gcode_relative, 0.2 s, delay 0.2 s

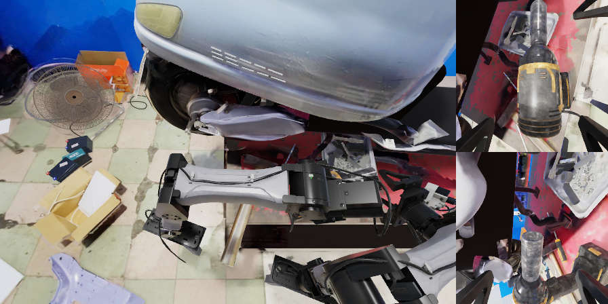R 268 -320 250, 73 50 -46, -36 -30 -88, 92. L 192 -160 284, 60 -27 -75, -74 -55 -39, 92. Camera -83 -2 812, 48 17 -86, 34 -94 0

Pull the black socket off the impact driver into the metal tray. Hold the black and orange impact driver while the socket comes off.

T1 G91 G1 X-0.3 Y0.8 Z-0.4 A0.3 B0.2 C0.0 S92.0
T2 G91 G1 X0.0 Y0.0 Z0.0 A0.0 B0.0 C-0.2 S92.0
